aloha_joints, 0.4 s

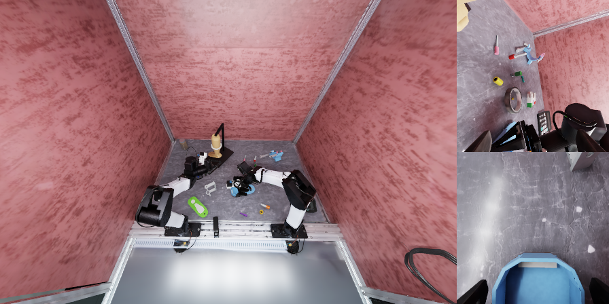R joints 41 105 63 -31 -28 -58, 232 -1 43, -12 51 -85, 97 23 0, 88. L joints -10 83 34 30 48 -59, 343 122 177, 50 -84 -22, -14 -33 93, 74. Camera -130 52 873, 64 0 -77, 1 -100 1
[-0.167, 1.446, 0.586, 0.520, 0.838, -1.023, 0.79, 0.717, 1.840, 1.105, -0.547, -0.491, -1.011, 0.94]

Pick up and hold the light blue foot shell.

[-0.167, 1.446, 0.586, 0.520, 0.838, -1.023, 0.79, 0.721, 1.849, 1.072, -0.501, -0.460, -0.985, 0.94]
